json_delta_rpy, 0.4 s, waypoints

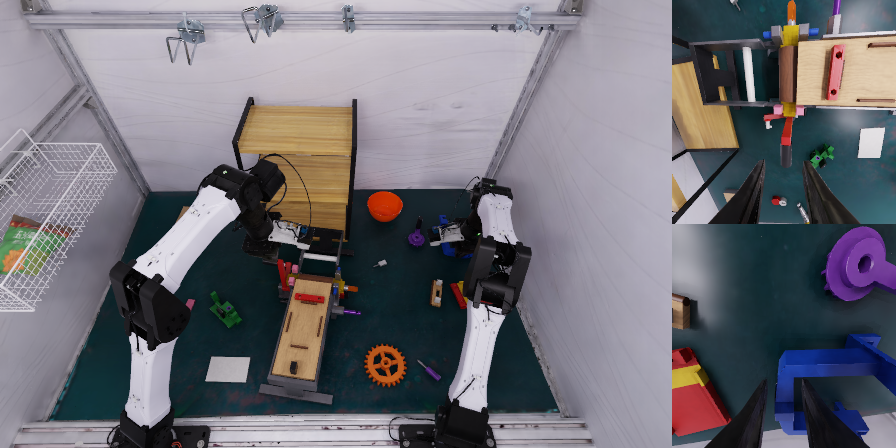R 484 -429 40, 11 10 -99, 99 2 11, 37. L 365 76 198, 9 -19 -98, -98 17 -12, 39. Camera -139 -67 873, 66 0 -75, -1 -100 0

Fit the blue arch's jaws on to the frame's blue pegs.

{"right": {"position": {"x": 4.0, "y": 4.0, "z": 0.0}, "rotation": {"roll": 0.0, "pitch": -1.9, "yaw": -0.4}, "grip": 0.41}, "left": {"position": {"x": 0.2, "y": -0.5, "z": 0.2}, "rotation": {"roll": 0.0, "pitch": -0.2, "yaw": 0.1}}}
